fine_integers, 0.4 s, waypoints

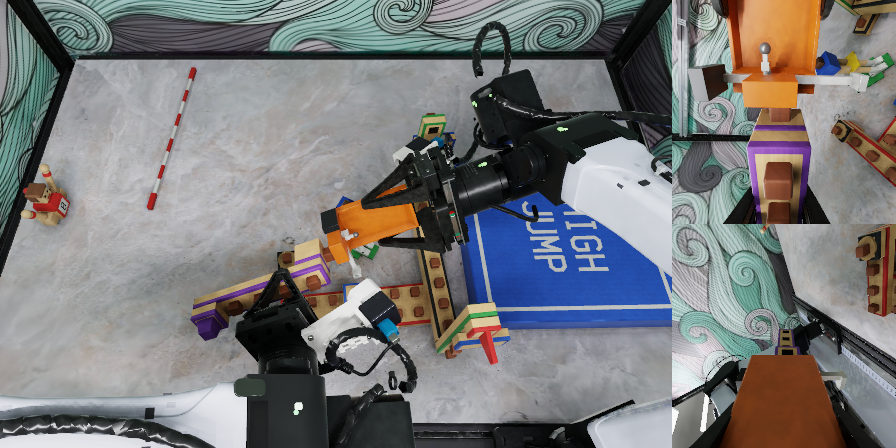R 247 -43 235, -22 93 -28, -33 -34 -88, 62. L 171 62 216, 91 9 -39, -34 -35 -87, 31. Camera -3 7 717, 45 0 -89, 0 -100 0
24697,-4255,23495,-18693,1614,4453,6184,17067,6239,21649,-18223,11763,-11161,3084

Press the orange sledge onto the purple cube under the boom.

24481,-4358,23236,-18852,1770,4253,4758,17061,6240,21636,-18219,11763,-11159,1810
